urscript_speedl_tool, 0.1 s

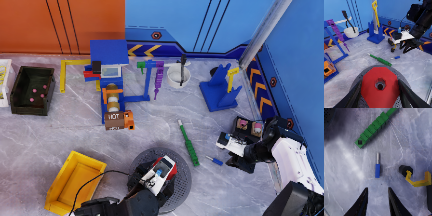R 349 775 276, -31 94 14, 42 0 91, 36. L 93 646 188, 56 38 74, 79 3 -61, 64. Camera 847, 12 85 51, 99 -14 0

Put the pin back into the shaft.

speedl(in_tool([0.000, 0.000, 0.000, 0.00, 0.00, 0.00]), a=5) # right
rq_move(158) # right
speedl(in_tool([-0.026, 0.004, 0.010, 0.00, 0.00, 0.00]), a=5) # left
rq_move(118) # left
